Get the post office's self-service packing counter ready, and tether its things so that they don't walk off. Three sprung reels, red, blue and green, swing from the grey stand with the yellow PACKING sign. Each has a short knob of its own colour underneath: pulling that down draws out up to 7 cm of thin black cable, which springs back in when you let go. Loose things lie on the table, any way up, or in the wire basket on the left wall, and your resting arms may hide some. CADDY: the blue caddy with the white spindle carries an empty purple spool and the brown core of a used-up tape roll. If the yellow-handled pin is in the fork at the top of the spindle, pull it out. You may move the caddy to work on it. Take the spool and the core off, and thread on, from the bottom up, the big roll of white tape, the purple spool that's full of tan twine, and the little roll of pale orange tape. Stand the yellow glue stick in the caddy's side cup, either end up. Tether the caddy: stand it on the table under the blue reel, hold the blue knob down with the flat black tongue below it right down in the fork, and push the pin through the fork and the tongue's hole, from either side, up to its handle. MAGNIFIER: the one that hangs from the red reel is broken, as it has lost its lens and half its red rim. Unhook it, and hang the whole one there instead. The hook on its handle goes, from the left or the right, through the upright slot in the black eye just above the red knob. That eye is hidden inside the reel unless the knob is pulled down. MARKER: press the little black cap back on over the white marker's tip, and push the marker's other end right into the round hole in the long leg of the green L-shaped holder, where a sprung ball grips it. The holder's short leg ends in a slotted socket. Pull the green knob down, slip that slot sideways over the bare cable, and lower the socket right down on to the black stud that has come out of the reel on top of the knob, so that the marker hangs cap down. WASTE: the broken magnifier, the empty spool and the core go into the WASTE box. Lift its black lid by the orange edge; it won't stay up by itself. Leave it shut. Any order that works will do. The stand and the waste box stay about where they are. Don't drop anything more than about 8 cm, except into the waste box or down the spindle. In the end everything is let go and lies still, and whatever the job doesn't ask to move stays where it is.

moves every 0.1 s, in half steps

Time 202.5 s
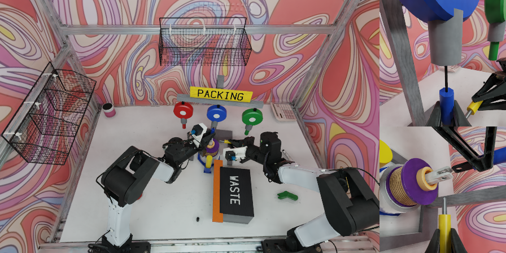C551 R544683383434535566506415552014 L527670385579492561561504421013

R469498507501490506490 L506506494
R472498507500492504490 L506506494
R476500507500492504490 L506506494
R484496505500494504490 L504510495498500497490
R489496502 L502512496500500496490
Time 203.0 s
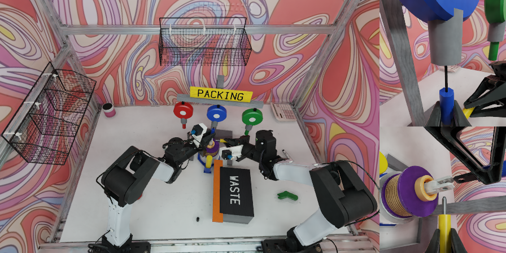C551 R540684385431534564505414551014 L528670385579492561561504421014

R492496498 L501520497
R494496497 L502522496
R494496497 L501524495
R494498497 L501526495
R496498498 L501528495496500498490
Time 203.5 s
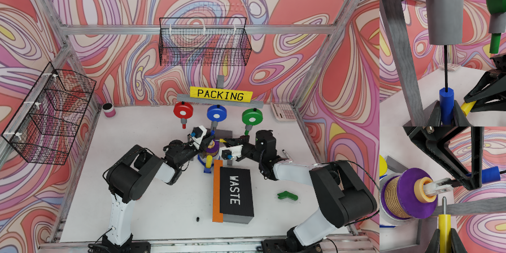C551 R540683384430534563505414551014 L528674385579492561561504421013

R496498498 L500530496
L500524496
L501518495
L501512495
L500512496
L500512496
L501512495
L500512496
L500512496
R504506495500512496490 L500512496
